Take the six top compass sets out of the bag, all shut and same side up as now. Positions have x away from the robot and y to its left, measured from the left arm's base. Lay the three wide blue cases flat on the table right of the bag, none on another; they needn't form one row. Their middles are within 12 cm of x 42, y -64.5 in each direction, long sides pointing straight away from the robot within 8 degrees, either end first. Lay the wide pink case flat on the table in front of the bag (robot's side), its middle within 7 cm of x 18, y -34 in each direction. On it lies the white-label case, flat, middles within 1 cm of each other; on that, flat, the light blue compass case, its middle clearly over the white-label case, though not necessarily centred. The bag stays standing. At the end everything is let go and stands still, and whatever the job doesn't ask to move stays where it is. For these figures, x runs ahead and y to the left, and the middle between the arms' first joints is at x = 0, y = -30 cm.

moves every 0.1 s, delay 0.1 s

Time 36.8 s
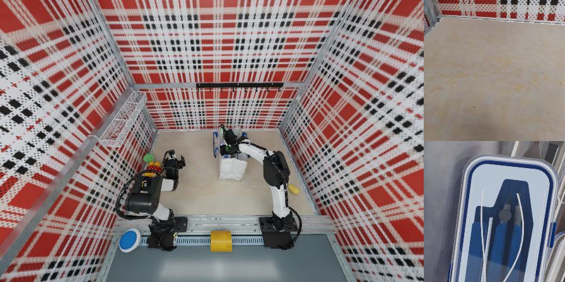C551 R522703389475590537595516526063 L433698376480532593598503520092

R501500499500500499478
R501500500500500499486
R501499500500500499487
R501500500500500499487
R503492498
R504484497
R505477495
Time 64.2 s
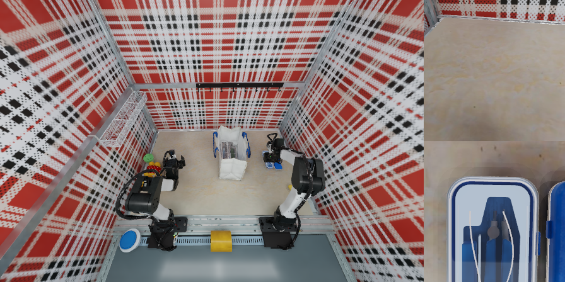C551 R602716383502591541600498501052 L433698376480532593598503520092

R499523498
R499523497
R499522497
R499518497
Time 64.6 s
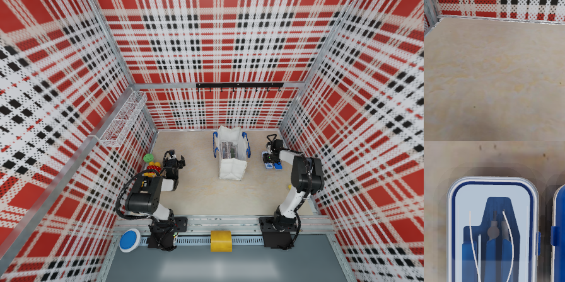C551 R602719383502591542600497501052 L433698376480532593598503520092

R499516497
R499514496
R499514496
R499514495498499502490
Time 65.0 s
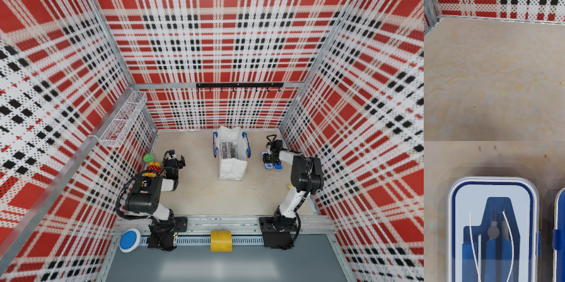C551 R602719384502591542600497501052 L433698376480532593598503520092

R499515495497499502490
R499513495497499502490
R499508497
R498502499
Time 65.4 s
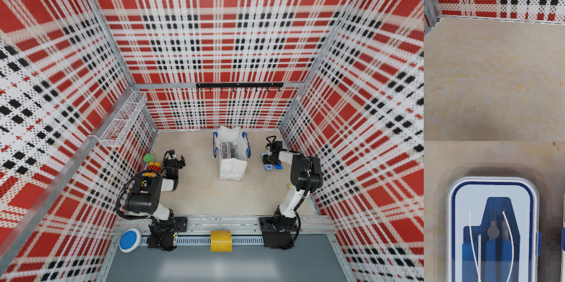C551 R602722383501591541600498502052 L433698376480532593598503520092

R499502498
R499502498
R499502498
R499502498
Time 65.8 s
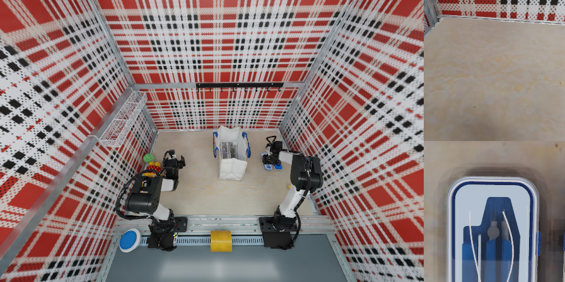C551 R602722383500591541600499502052 L433698376480532593598503520092

R500502498
R500502498
R500502498
R500502498
R500502498
R500502498499500500514
R500502498499500500513
R500501498499500500510
hold
